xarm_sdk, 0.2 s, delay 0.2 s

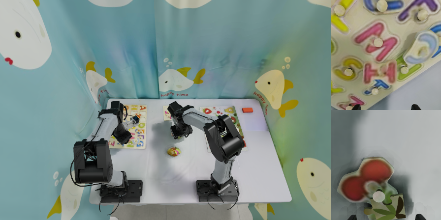R 273 -66 24, 1 1 -100, 35 -94 -1, 56. L 235 240 69, -1 0 -100, -71 -70 1, 50. Camera -115 18 930, 52 0 -85, -1 -100 0
right.set_servo_cartesian([273.1, -65.6, 23.9, -179.7, -0.6, 20.6])
right.set_gripper_position(499)
left.set_servo_cartesian([235.3, 240.0, 69.0, 179.7, 0.6, -45.2])
left.set_gripper_position(451)

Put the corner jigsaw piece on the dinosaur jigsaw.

right.set_servo_cartesian([273.0, -66.2, 13.3, -180.0, 0.6, 20.6])
right.set_gripper_position(475)
left.set_servo_cartesian([235.4, 240.0, 69.1, 179.7, 0.5, -45.2])
left.set_gripper_position(440)
